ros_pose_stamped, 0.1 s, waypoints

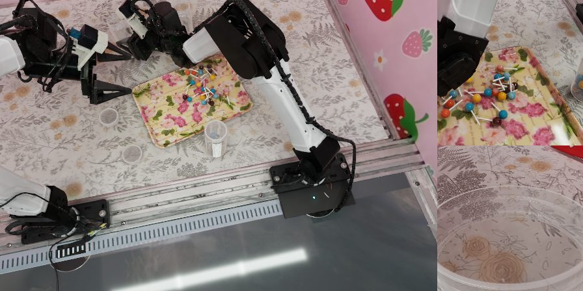R 488 113 60, 52 81 -27, 83 -55 -5, 54. L 275 97 172, -8 -93 -35, -100 8 1, 94. Camera -146 -33 710, 35 -8 -93, -20 -98 1
right_pose: {position: {x: 0.4878, y: 0.1132, z: 0.0599}, orientation: {x: -0.710, y: -0.365, z: -0.521, w: 0.303}}
right_gripper: {position: 0.0545}
left_pose: {position: {x: 0.2755, y: 0.0971, z: 0.1716}, orientation: {x: 0.560, y: -0.601, z: 0.383, w: 0.423}}
left_gripper: {position: 0.0942}

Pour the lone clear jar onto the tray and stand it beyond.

right_pose: {position: {x: 0.4964, y: 0.1139, z: 0.0453}, orientation: {x: -0.697, y: -0.348, z: -0.556, w: 0.289}}
right_gripper: {position: 0.0404}
left_pose: {position: {x: 0.2756, y: 0.0968, z: 0.1725}, orientation: {x: 0.559, y: -0.603, z: 0.380, w: 0.424}}
left_gripper: {position: 0.0945}
